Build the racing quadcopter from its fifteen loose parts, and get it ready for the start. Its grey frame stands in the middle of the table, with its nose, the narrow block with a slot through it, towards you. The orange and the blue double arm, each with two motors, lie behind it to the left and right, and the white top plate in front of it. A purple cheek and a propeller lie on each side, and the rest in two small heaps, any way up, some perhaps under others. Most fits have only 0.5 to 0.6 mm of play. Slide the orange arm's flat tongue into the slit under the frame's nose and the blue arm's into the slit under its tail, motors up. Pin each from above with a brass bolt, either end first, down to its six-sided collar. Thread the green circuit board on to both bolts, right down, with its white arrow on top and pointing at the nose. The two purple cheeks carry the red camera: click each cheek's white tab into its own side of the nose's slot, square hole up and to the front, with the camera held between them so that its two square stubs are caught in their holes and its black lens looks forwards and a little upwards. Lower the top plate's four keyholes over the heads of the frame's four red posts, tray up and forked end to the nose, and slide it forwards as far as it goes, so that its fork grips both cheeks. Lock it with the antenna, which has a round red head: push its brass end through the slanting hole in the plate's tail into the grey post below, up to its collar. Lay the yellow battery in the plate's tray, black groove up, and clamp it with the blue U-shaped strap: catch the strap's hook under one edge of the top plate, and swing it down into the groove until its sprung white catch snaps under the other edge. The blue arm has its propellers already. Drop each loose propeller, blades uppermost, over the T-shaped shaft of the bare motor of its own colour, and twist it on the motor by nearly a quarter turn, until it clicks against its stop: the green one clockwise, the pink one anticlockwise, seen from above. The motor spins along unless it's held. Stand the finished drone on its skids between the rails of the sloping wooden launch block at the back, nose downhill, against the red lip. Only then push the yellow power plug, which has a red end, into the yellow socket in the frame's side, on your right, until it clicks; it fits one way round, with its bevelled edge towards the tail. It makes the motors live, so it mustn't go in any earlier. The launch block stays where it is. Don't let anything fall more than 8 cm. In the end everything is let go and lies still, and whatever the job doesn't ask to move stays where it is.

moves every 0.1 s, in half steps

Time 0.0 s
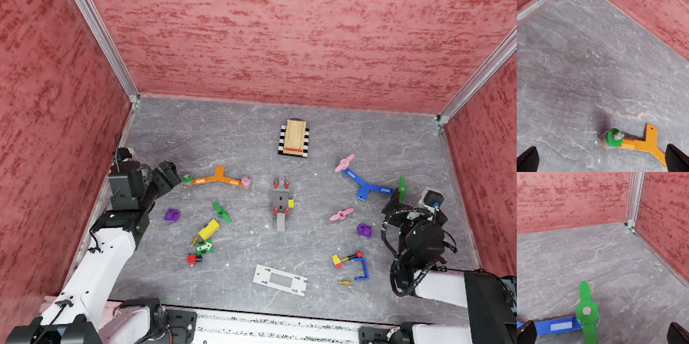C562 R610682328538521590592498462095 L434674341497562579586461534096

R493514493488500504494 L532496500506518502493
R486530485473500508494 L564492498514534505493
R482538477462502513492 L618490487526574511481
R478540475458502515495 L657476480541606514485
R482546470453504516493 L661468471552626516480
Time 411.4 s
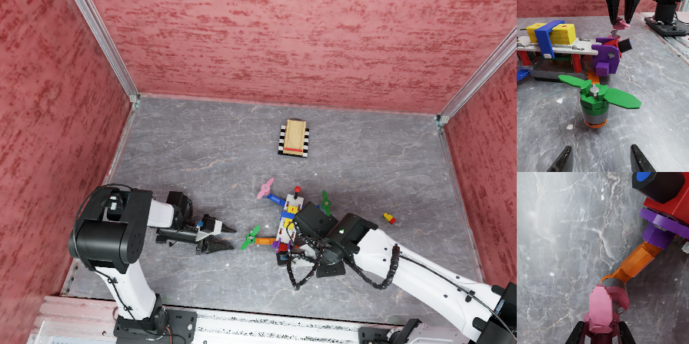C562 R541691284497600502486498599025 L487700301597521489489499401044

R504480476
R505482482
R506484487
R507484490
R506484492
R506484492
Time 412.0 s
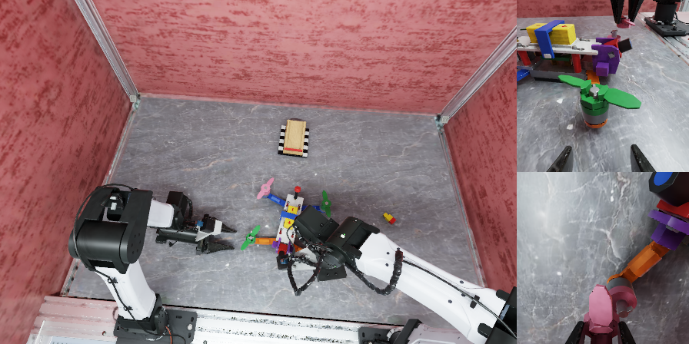C562 R541690283497600502485498599025 L487700301597521489489499401044

R506484492
R503486492
R501490496
R498496499
R498496503
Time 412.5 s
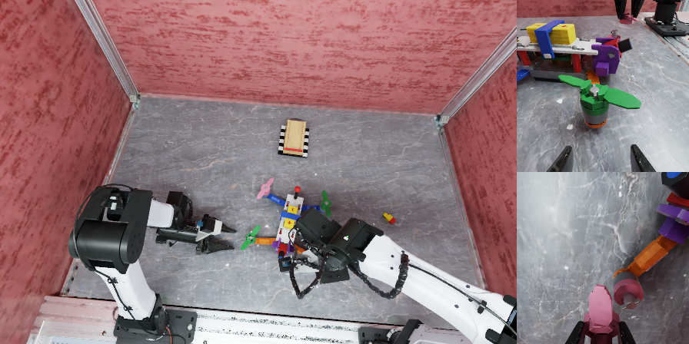C562 R542689281498600501485499599025 L487700301597521489489499401044

R497496505
R497496505
R497496505
R497498505
R498500503
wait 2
R498504510502496501490
R497508518502492501490
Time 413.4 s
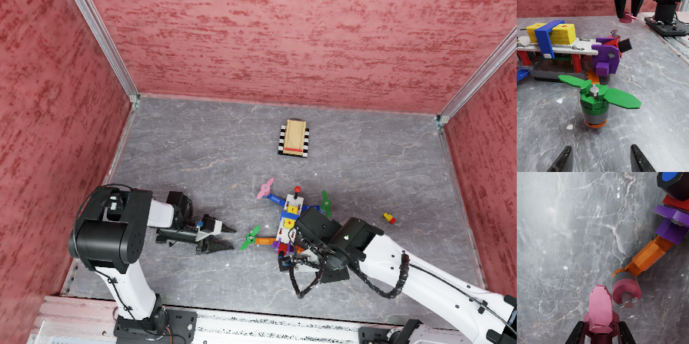C562 R542688281497600501484498599025 L487700301597521489489499401044

R496508519502492501490
R497512522502490501490
R497514522500488500490
R497516522500488500490
R498518523498488499490
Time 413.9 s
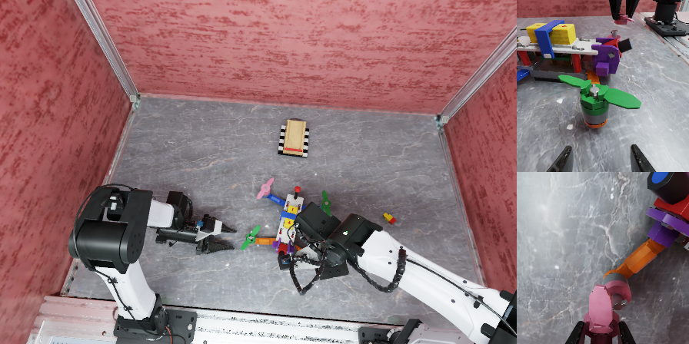C562 R542689284497600502480497598025 L487700301597521489489499401044

R500518522498492499490
R499518519498494499490
R499514512
R499510509
R500510507
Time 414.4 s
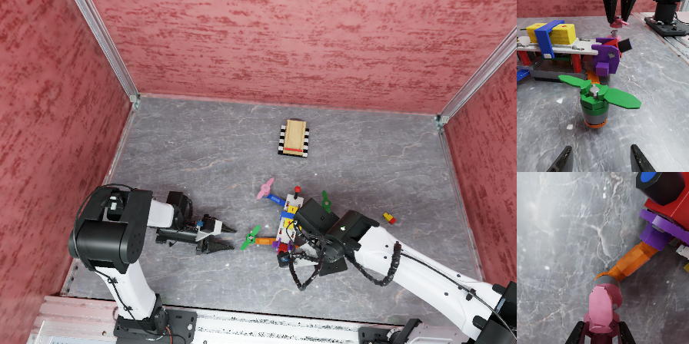C562 R542690286497600502478497597025 L487700301597521489489499401044

R500510507
R501510506
R499508504
R501504503
hold
